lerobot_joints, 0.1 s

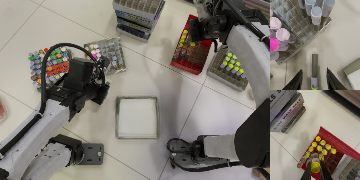R joints 0 88 69 -38 -7 -10, 393 -195 165, 54 12 -83, 21 -98 -1, 14. L joints -17 63 26 -23 6 10, 236 127 52, 44 -24 -86, -48 -88 0, 41. Camera 4 1 710, 31 1 -95, 0 -100 -1
{"right_j1.pos": -0.4, "right_j2.pos": 88.2, "right_j3.pos": 69.0, "right_j4.pos": -38.3, "right_j5.pos": -7.0, "right_j6.pos": -10.2, "right_grip.pos": 15, "left_j1.pos": -16.8, "left_j2.pos": 63.1, "left_j3.pos": 25.6, "left_j4.pos": -23.2, "left_j5.pos": 6.0, "left_j6.pos": 10.4, "left_grip.pos": 45}

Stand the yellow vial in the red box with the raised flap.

{"right_j1.pos": -0.3, "right_j2.pos": 88.5, "right_j3.pos": 67.8, "right_j4.pos": -36.9, "right_j5.pos": -6.6, "right_j6.pos": -9.7, "right_grip.pos": 8, "left_j1.pos": -16.4, "left_j2.pos": 64.8, "left_j3.pos": 25.1, "left_j4.pos": -22.0, "left_j5.pos": 6.4, "left_j6.pos": 10.6, "left_grip.pos": 43}
